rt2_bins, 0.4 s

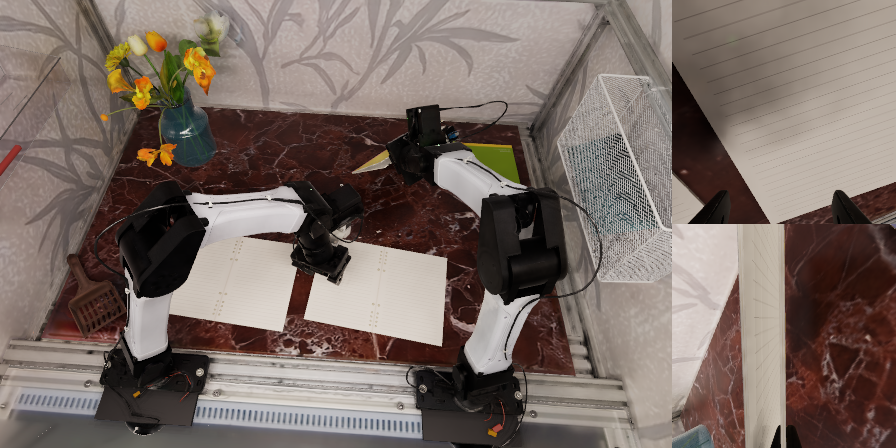R 486 -160 133, 66 21 -72, -55 -52 -65, 2. L 212 -12 52, -8 -15 -98, -40 -90 17, 61. Camera -162 -43 860, 53 2 -85, 6 -100 2

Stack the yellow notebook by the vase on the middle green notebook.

0 136 94 126 132 124 93 255 128 127 128 128 127 127 89
